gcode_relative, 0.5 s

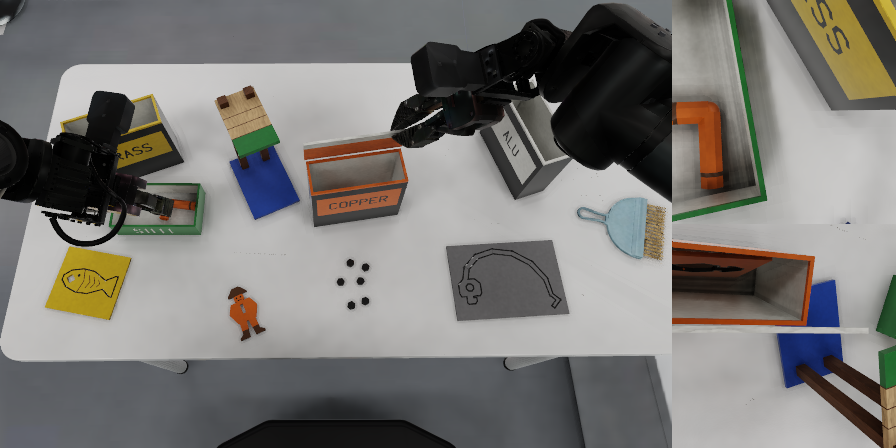R 539 -87 217, 14 53 -84, 95 16 26, 4. L 481 316 70, 26 -4 -96, -17 -99 0, 36. Camera 145 8 848, 37 -1 -93, 0 -100 1

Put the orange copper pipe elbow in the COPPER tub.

T1 G91 G1 X0.0 Y0.0 Z0.0 A0.0 B0.0 C0.0 S0.0
T2 G91 G1 X7.5 Y-1.4 Z-37.1 A0.1 B0.2 C0.9 S37.1
